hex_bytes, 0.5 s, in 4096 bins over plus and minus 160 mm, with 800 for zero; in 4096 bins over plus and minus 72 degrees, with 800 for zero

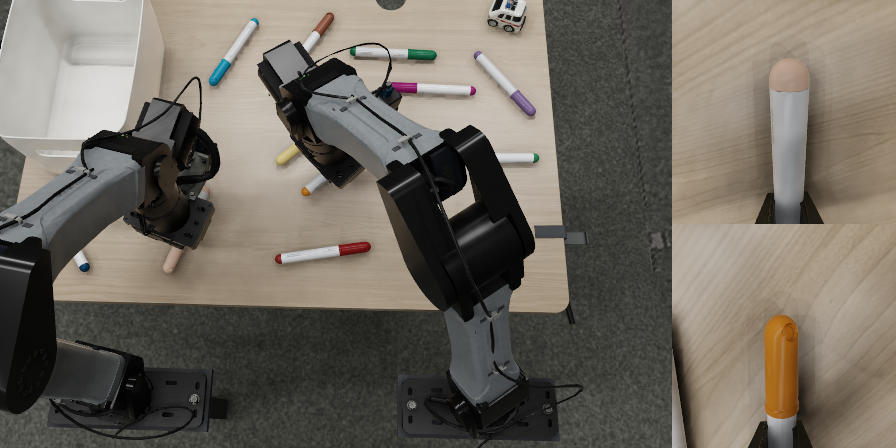R 4 833 363, 15 98 14, 66 1 -75, 14. L -218 842 259, 0 100 -1, 93 0 -36, 14. Camera 855, 0 95 31, 100 0 0

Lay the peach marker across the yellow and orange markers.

82D7D173E84980D8098048597FA72A81487E808E7A
